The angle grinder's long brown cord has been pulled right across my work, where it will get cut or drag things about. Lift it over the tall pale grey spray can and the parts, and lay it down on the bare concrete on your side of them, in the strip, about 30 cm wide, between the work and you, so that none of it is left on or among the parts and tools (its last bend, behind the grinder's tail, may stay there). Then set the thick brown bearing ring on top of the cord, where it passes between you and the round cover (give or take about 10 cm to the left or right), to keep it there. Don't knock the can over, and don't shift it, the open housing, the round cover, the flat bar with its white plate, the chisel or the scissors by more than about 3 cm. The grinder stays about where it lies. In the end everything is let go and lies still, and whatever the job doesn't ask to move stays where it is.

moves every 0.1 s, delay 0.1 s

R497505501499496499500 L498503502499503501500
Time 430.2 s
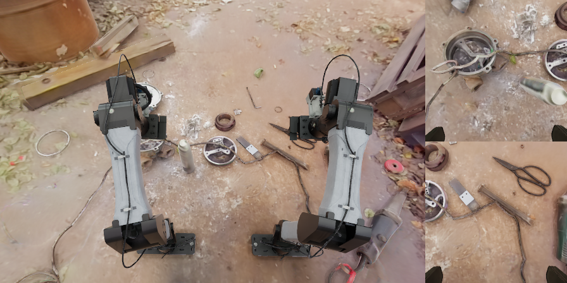C557 R573651354500588547600501499092 L450650356499588548600502500092

R494510503498491498500 L496505505498506503500
R490518505496485496492 L493510508497510504492
R486522507495479495492 L491512511496513506492
R484525508494476494490 L490513512496515506491
R483525508494474494494 L491512512496516506494
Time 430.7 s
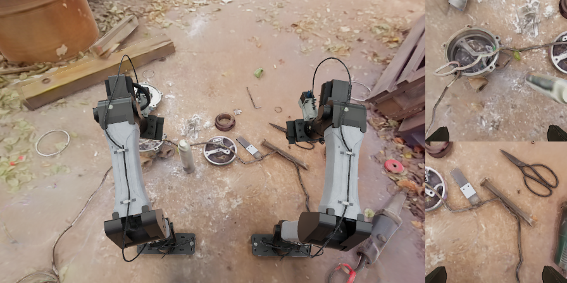C557 R571656355497591542599497512084 L447653358498590543599506491084

R483524508494474494492 L491511513497516506492
R483523508495473494495 L493509513497517506495
R484523508495473495493 L493507513498517506493
R484523507494473495495 L492506514498517506495
R483523508494473495492 L491504514499517506493
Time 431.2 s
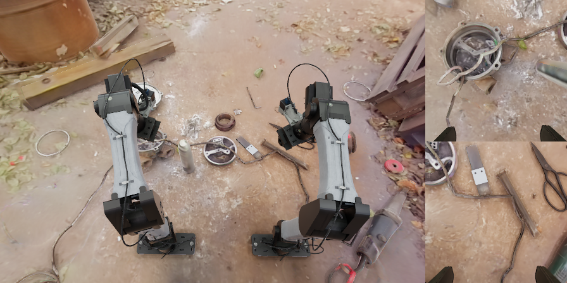C557 R565666357493594532590492543072 L444660361499594535595511471072

R483523508495473495494 L490502515500516506495
R484523507495473495492 L489502515500516507493
R484523506495474494495 L489501515500516507495
R485524506494474494493 L488502515500516507492
R486524506494474494495 L487503515500516508494
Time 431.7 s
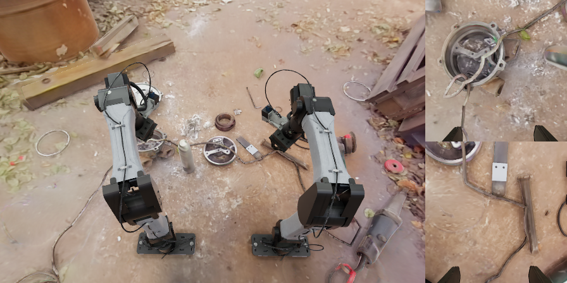C557 R559674360490597521571492570060 L441665365500596529587514452061

R487525506494474494492 L487503516500516508493
R486525506494473494494 L487503516499516508495
R486525506494473493492 L486503516499515508492
R486525506494474493494 L485503516499515508494
R487526507495474494492 L485505515499516508493
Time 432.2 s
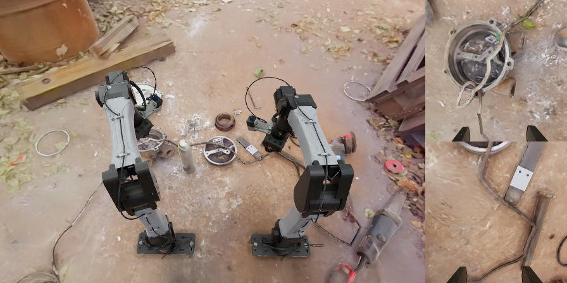C557 R554684362492599509544496590048 L438670369498597523574517435048

R487527507495474494495 L485506516498516508495
R487531506495474494493 L485511516497516507493
R486534505495473494495 L485515517496517506495
R487538504495474495495 L485521516494516504495
R488538503496476496500 L486523515493515502500
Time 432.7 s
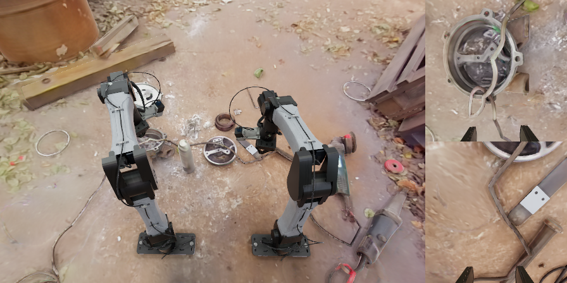C557 R548695365498600501513499599038 L434678373496599515559515420038

R491533502497480497500 L488520513494513501500
R492528500498484498500 L490517511495510501500
R494523500498487499500 L492513509496508500500
R494521499498489499500 L493510508497506500500
R495518499498490499500 L493508508498505500500
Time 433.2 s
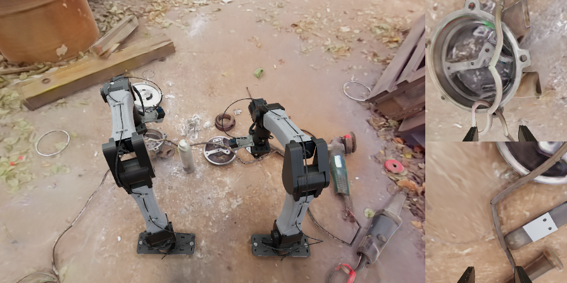C557 R545707367500600499492501600036 L431688376497600505546506412036

R495516498498492499500 L493506507498504500500
R496514498499493500500 L494505507499503500500
R496514498499494500500 L494505506499503500500
R496514498499494500500 L494505506499503499500
R495514498498494500500 L494505506498502499500
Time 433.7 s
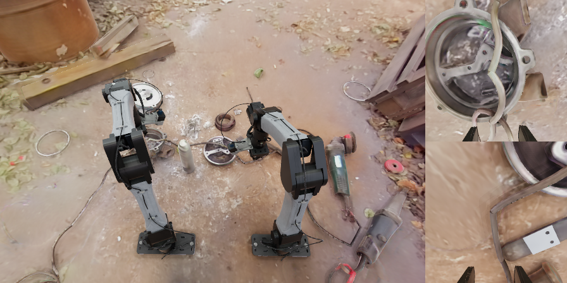C557 R544711367500600499484501599036 L430692377498600501542501409036

R495511498498495499500 L494503506
R496508498498496500500 L496500505
R497506498 L496497505
R497505498 L496496504
R497505498 L496497504
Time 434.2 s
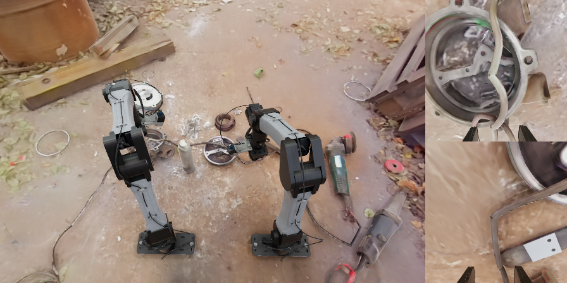C557 R543713367500600498480502598036 L430694377499600498540499409036

R497505498 L496497504
R497505498 L497498504
R498503498 L498499502
hold
hold
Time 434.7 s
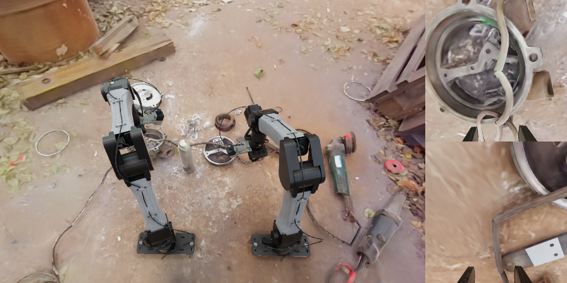C557 R543714367501600497479503598036 L429693378499600499541500409036

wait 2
R499509501 L502507499
R498516501500499500500 L504513498
R498520499 L506517495
R499514498 L506514493
R500510499 L506511494
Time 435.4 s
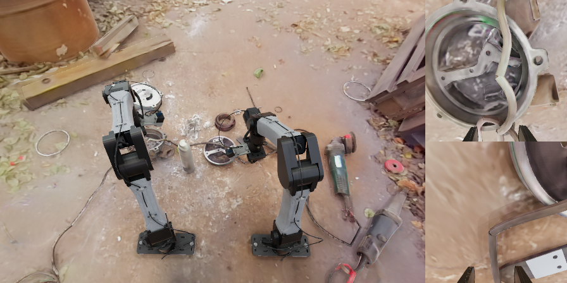C557 R542719367500600498478502598036 L429697378499600499541499409036

R500508500 L505509496
R500509499 L506510495
R501510499 L506508495
R500509499 L506508495
R500509499 L506508495
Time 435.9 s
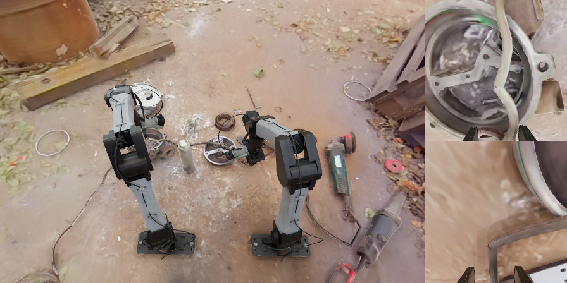C557 R542723367500600498478502598036 L429700378499600498541499409036

R501508499 L505507495
R501506499 L505504495
R501503499 L506502495
L506501496
L505501495
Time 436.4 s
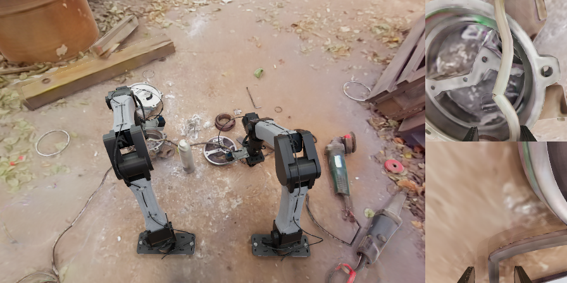C557 R542725367501600497478503597036 L429703378499600498541499409036

L505500496
L505500496
L504498497
L503495499
L502494500
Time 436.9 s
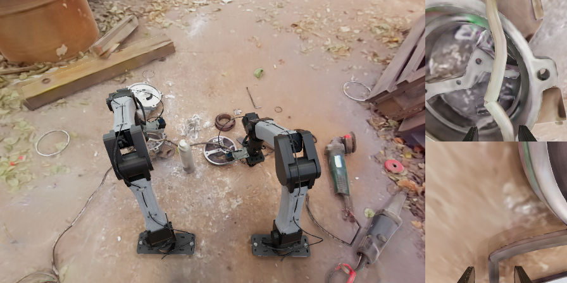C557 R542726367501600497478503597036 L429704377500600497541497409036

L502495501
L502498500
L502500500
L502501500
hold
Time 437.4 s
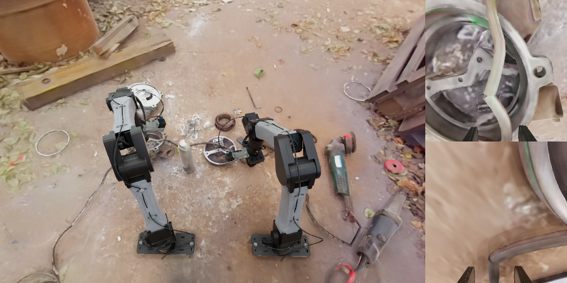C557 R542726367501600497478503597036 L429703377499600498541499409036

hold
R500500501500500500464 L500500500500501500465
R500500501500500500464 L500500500500501500465
R500500501501500500489 L500501500500501500489
R500499501501500500494 L501501499500501500494
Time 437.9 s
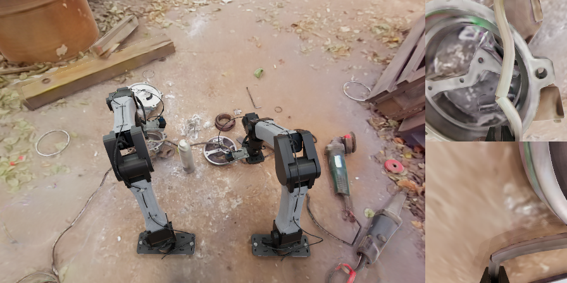C557 R542726367501600497478503597007 L429703377499600499541499409007

R500499500500500500494 L501501499500501500494
R500499500500500500494 L500500499500500500494
hold
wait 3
R500488501 L500491500
R500477501 L500482500
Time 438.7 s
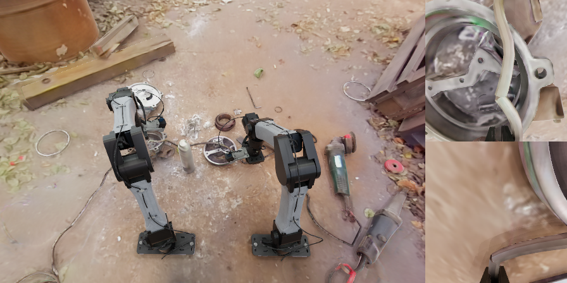C557 R542726367501600497478503597007 L430703377499600499541500409007

R499458503503500501494 L498466502502499501494
R498441510508501502494 L495453508507498502494
R497426514515502503494 L490446512513495504494
R497419515520503505494 L487444511517492504494
R497419512522504505494 L485442509520489505494
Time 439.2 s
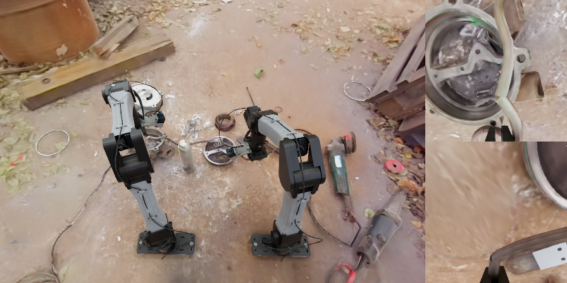C557 R543712365501600498478502597007 L430692375499600500541500409007

R497420509521506506494 L483442507521487505494
R498421507520507506494 L481442505520486504494
R498420506520507507494 L481443506520485504494
R498420506520507507494 L481444505520485504494
R498419504521506507494 L482444504520485504494
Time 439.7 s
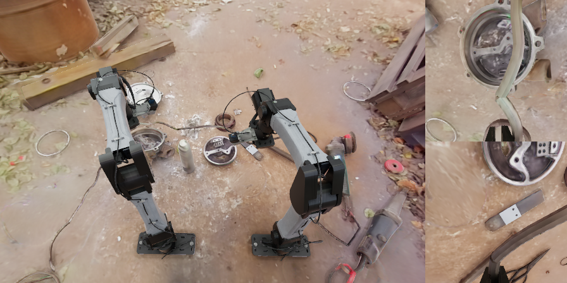C557 R542684367495598520483479596007 L426672376492597521552522417007

R498420503521506507494 L481442504521485504494
R498419501520506507494 L480441504521485504494
R499419500520507507494 L480441504521485504494
R499419500520507507494 L481441504521485504494
R500441498515506505494 L485456503516488503494
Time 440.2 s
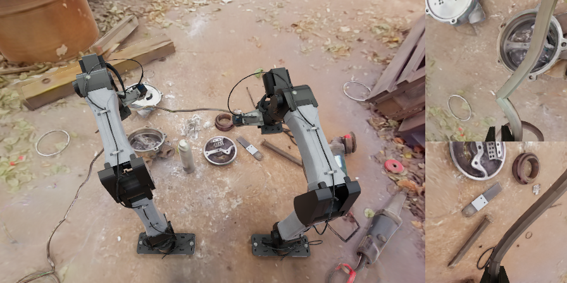C557 R542656368490591541490458590007 L421654377482590539561542432007

R501463498510504504494 L488471501510492502494
R501483496505503502494 L490483501506494502494
R501486497504502501494 L490487502505495502494
R501487497504502501494 L490488501505495502494
R501486497504502501494 L490488501505495502494
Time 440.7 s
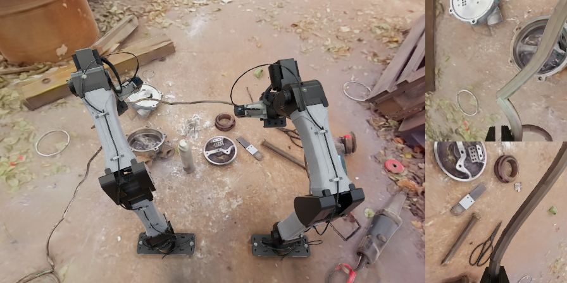C557 R541648369489587548494451587007 L420648377479587545564547439007

R501488497504502501494 L491489501504496502494
R500490497504501501494 L494491500503498502494
R500493497 L496495500
R500496499 L497498500
hold
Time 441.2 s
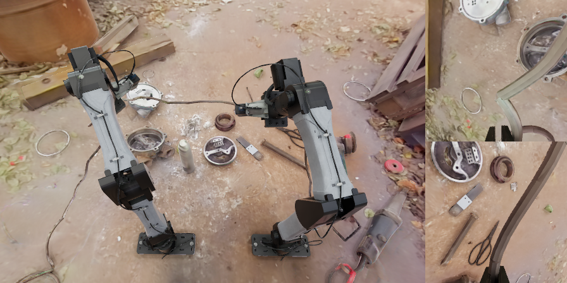C557 R542645368488585551496448586007 L418645377477585548565550443007

hold
hold
hold
hold
hold
hold
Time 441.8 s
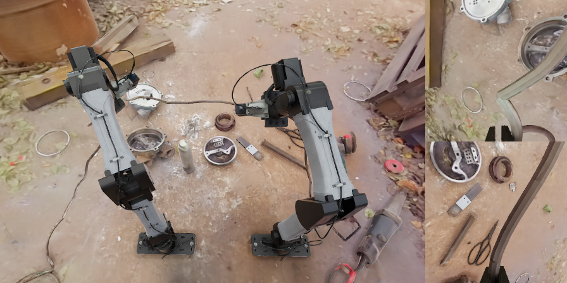C557 R542644368488585551496448585007 L418644377477584548565551443007

hold
R496502489499501502494 L498501487500496499494
R492502478498502505494 L495502472500491499494
R490503468498503508494 L494504459501487499494
R490503464497504510494 L494505454500485498494
R489506464496504511494 L493508454500484497494
R490507475495503510494 L494512468498488497494
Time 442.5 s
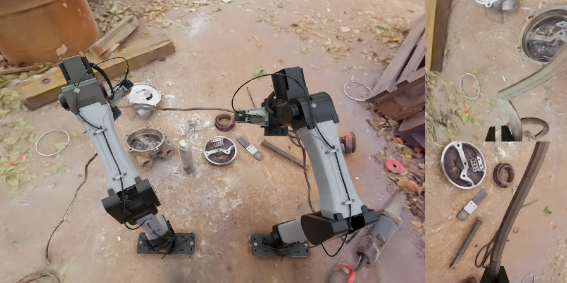C557 R539643358484583553501446584007 L416642365470582549571554454007

R489509474494503510494 L494515469497488497494
R488511471494503510494 L494516466497487496494
R486511464494503512494 L492515458498485496494
R489507472495503510494 L495512468498488497494
R488509473494503510494 L495513468498488497494
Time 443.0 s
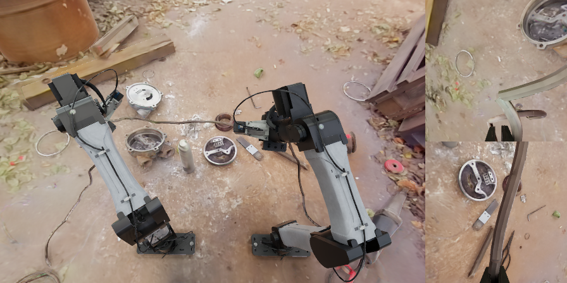C557 R535643347476581553509448585007 L413642350462581545578554468007

R486514472492503509494 L493519465497487495494
R484516467492504510494 L491522459497484494494
R489512475493504508494 L495518471497489495494
R489516477492506507494 L495522473497489494494
R485524476491507505494 L491530471496487492494
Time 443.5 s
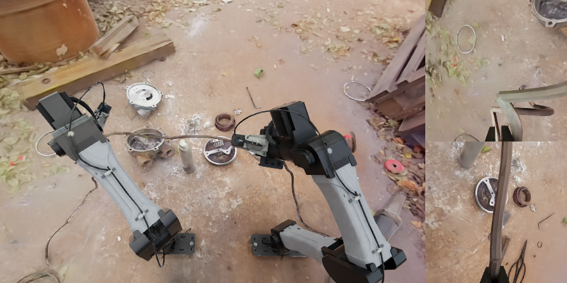C557 R530644335467579551516452586007 L409642336455580539582554483007

R483528475490507504494 L489533468496486490494
R483531479490510503494 L487537473496487489494
R484535484489512500494 L486540479497488488494
R483539486488513498494 L486544483497489487494
R483542491488513496494 L486547489497490486494
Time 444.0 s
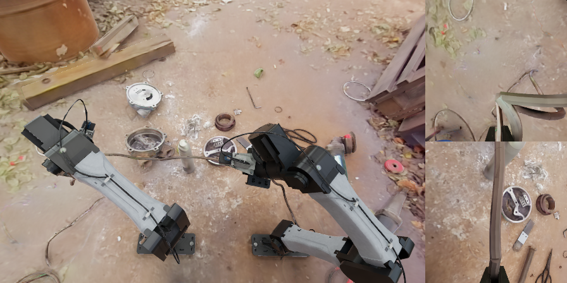C557 R521653324463583543519462590007 L402652322454585526588548499007

R483544496488513494494 L485550495496491485494
R483547498487512493494 L485554498496491483494
R490536499490510494494 L491545500497494485494
R490536498490509493494 L492544500497493486494
R487539498490508492494 L491546502497493486494
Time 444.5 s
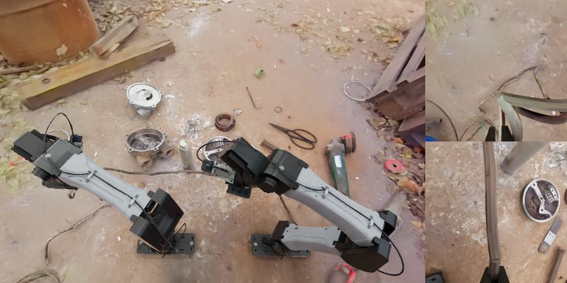C557 R513666321470589535526473593007 L395664319460590518592539509007

R483547498489507490494 L488555501496491483494
R490539498491506491494 L494548500496493484494
R491537497491506492494 L494548499496493484494
R488539496490506492494 L492548499497492485494
R484547495488506491494 L490556499496491483494
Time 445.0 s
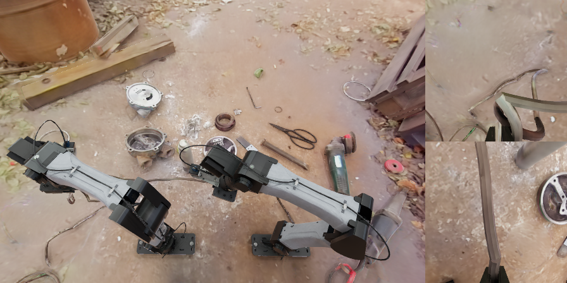C557 R505678321478594527529479593007 L388675319468594512594530517007

R491540494489505492494 L497549499496493484494
R491539492489505492494 L498548498496493484494
R488540492488505492494 L495547498497491485494
R483547491486505491494 L491553498496490484494
R490538491488504492494 L496543499497492486494
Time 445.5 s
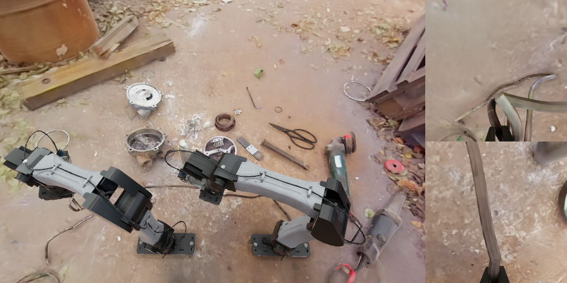C557 R498692321488597519532486594007 L381690318480598505595518525007

R489535491489504493494 L494540500497492487494
R485536491489505494494 L490539500498492489494
R480542491487505493494 L485545501497491488494
R485531492489504495494 L492537500498493489494
R484528495492504497494 L493536503498494491494
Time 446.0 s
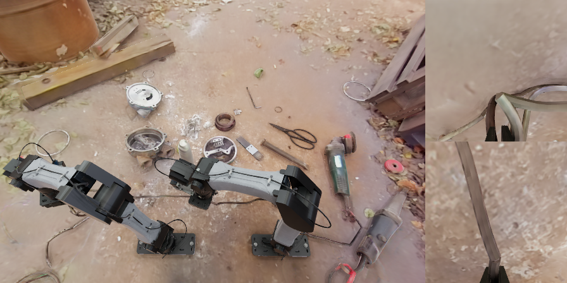C557 R492707318498600507536494593007 L376704316492600500594507534007

R484527497493503499494 L492534505499495493494
R484530497493503498494 L492537505499495493494
R491523495494502497494 L499533502499496492494
R492519496496501498494 L502530503500497492494
R493517497497501499494 L506532504500498492494
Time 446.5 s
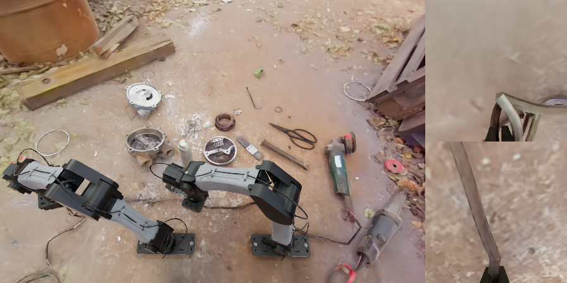C557 R487716318500600502538498592007 L369712317493600498592507538007

R494519498497501499494 L508534504499498491494
R497519497496501498494 L512534503499498490494
R499518496496501497494 L513533503499499490494
R499518496496501497494 L513530504500499491494
R500515496497500498494 L514526503500500491494
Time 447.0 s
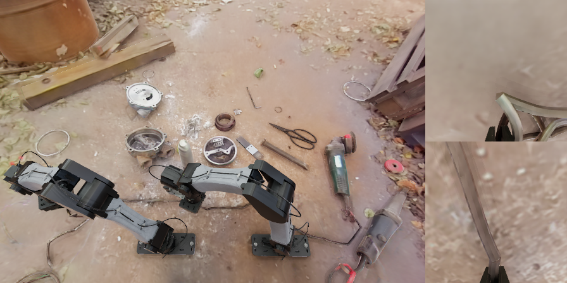C557 R485720319500600502539498592007 L366717318493600498591507540007

R500515496497500498494 L516526502500500491494
R501516495497500498494 L517527502500500491494
R502517495496500498494 L518528502500500490494
R504515494496500497524 L520527501499500490524
R505514493496500497524 L521525501499500490524
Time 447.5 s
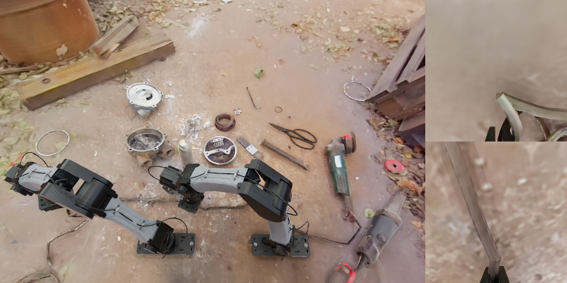C557 R483722319499600503539498592010 L365718318492600498591508540010

R506513493496500497517 L521524501499500490517
R507513492496500496500 L520524500499500490500
R509513492495500496500 L520524500499500490500
R509513492495500496500 L517519500500500492500
R508511493496500496500 L511510501500500495500
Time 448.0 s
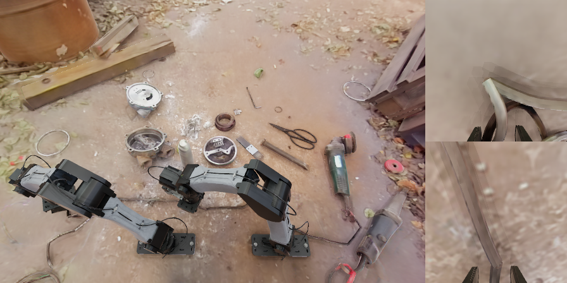C557 R483723319498600502539499592029 L368723318497600497591504541030

R506508495498500497500 L506504502501500497500
R503503497 L504502502
R502501498 L502502502
L502501501
hold
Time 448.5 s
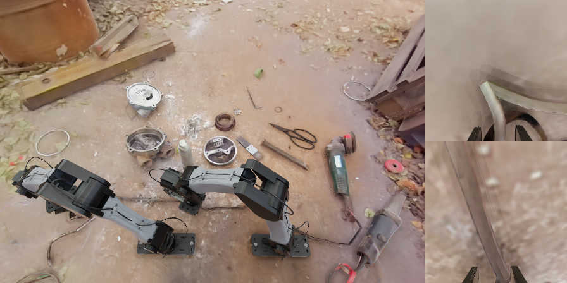C557 R484725318501600500539500592029 L369724318500600498591501541030

hold
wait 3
R501486501500502500500 L500487500
R502472501500505500500 L500475500
R501450504501510502500 L497454502
R494429510504515507500 L489434505502501506500
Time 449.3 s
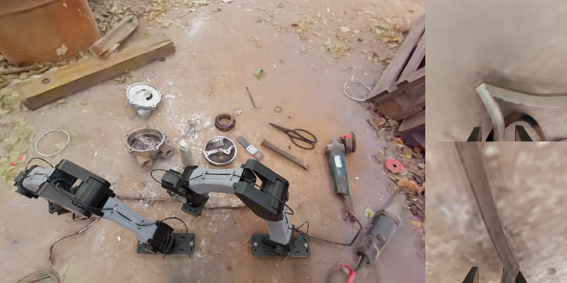C557 R489724315509600496541500591029 L374723317507600496591495541030

R501428516506520510500 L492424509505503511500
R511438520506524511500 L499420510506505514500
R522458520505525508505 L510428510507508515500
R524471520504523506505 L516440510507510515500
R525479515503520504500 L521452507506510512500
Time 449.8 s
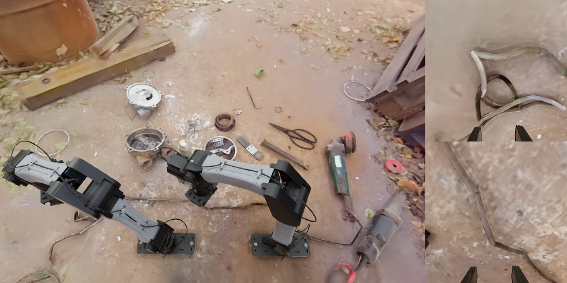C557 R494704319504600498562499578033 L378702319503600498593498537030

R530485513502519503500 L529462504505510509500
R530486513502519503500 L532467503505511509500
R530485513503518503500 L532467503505511509500
R528486515503518503505 L532465504505511509500
R528487517503518503505 L533466504505511509500
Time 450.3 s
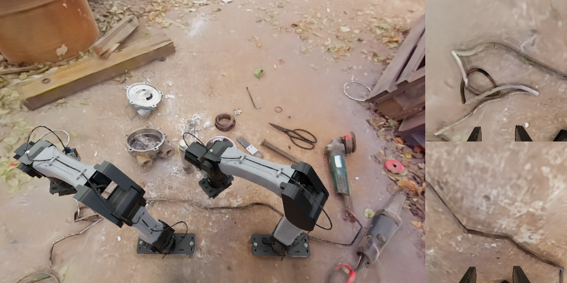C557 R506701324503600498579499561035 L391690323494600504597505525030

R527488517503518503500 L532468503505511509500
R525489520503518502500 L533468503505510509500
R523489522503518502500 L533468503505510509500
R522490524503517502500 L532470503505510509500
R519490529504517503505 L532470502505509509500
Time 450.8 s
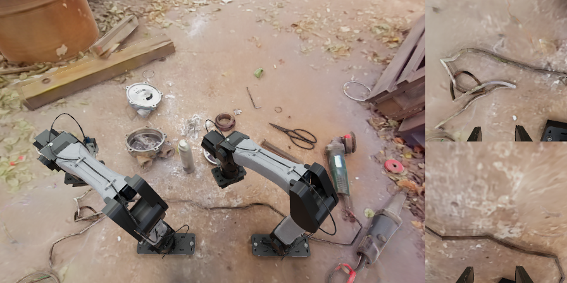C557 R516700332502600498591499540038 L405680326488599511599511511030

R516491534504518503505 L534470501505509508500
R512491536505517503500 L532471501505508508500
R508492543505517503500 L518479499504504507500
R506493548505518503500 L505486497503500506500
R504493549506517504500 L498490495501498505500
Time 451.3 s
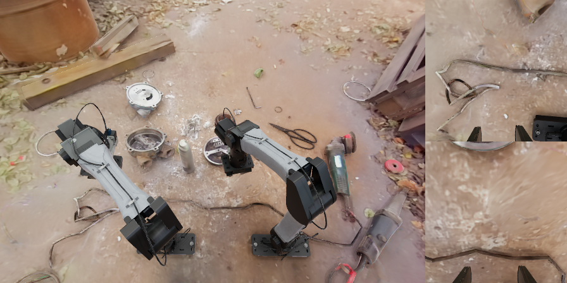C557 R523700342502600497598499519042 L418672329485597517599516498030

R503494550507518504500 L498491495501498505500
R503493552507518504500 L497491495501498505500
R503493552507518504500 L497491495501498505500
R504494552507518503506 L497492496501499504500
R504493553507519503506 L498494497501499503500
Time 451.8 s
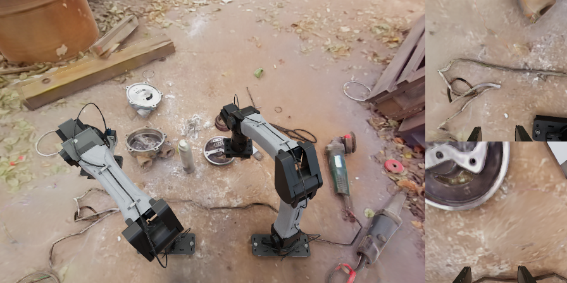C557 R524702359500600499600500496043 L418671328483597518598518499030

R505493552507518503500 L498496499
R507494552506519503500 L498497500
R507494552506519503500 L498497500
R507494550506519502500 L499497500
R508494549505519502505 L499498501
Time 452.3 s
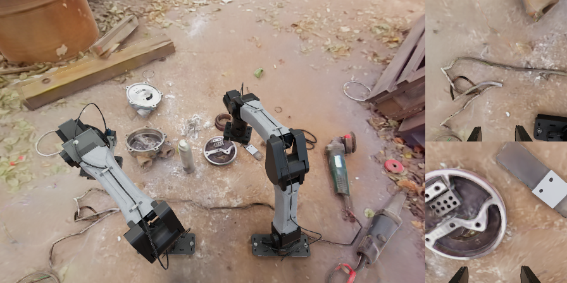C557 R525704378498600504597503474047 L418671327481597517598519500030

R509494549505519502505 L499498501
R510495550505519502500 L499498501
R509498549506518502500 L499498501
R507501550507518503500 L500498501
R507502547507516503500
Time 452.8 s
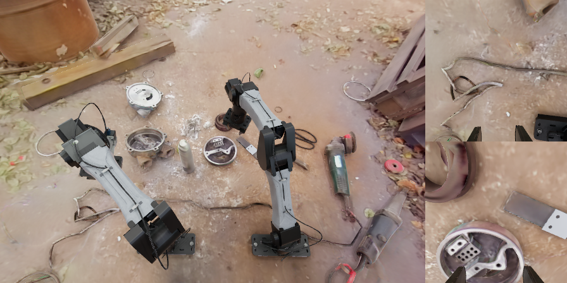C557 R525706396497600508588506454051 L418670328481597518598520500030

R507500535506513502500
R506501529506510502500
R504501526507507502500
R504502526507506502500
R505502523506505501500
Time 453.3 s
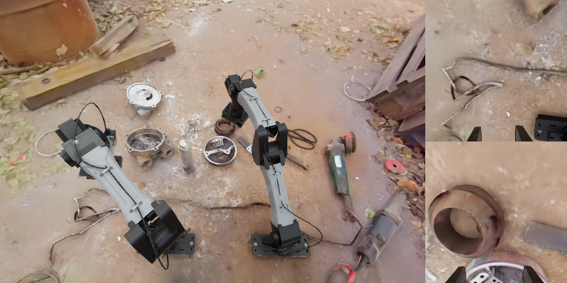C557 R525710406496599511582510444051 L418670328481596518598520500030

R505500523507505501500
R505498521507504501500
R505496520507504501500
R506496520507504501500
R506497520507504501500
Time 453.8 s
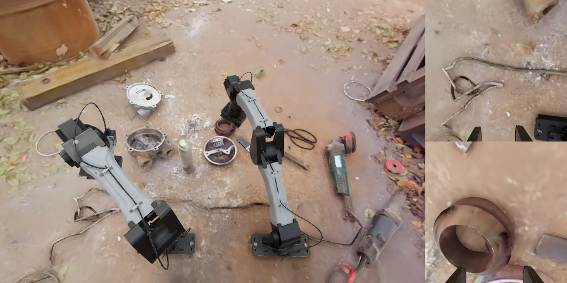C557 R523714410495599514580512441051 L418670328481596518598520500030

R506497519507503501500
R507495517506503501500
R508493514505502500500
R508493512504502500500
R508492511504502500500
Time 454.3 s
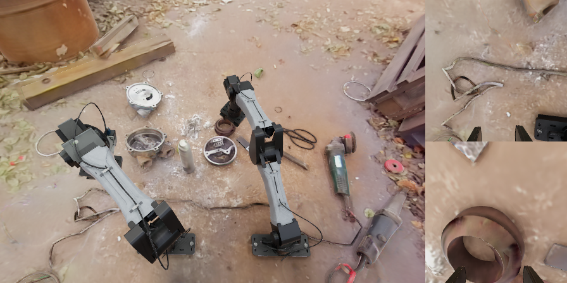C557 R523715413494598517579515440051 L418670328481596518598520500030

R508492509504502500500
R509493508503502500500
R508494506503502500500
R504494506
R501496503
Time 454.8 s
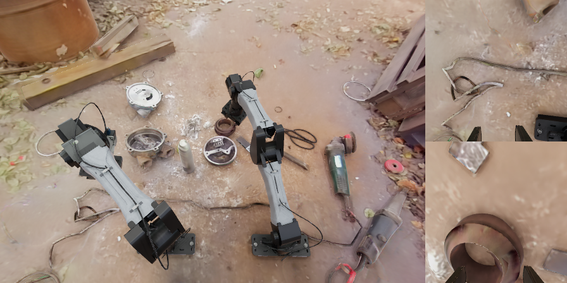C557 R525714415494598519578516439051 L418670328481596518598520500030

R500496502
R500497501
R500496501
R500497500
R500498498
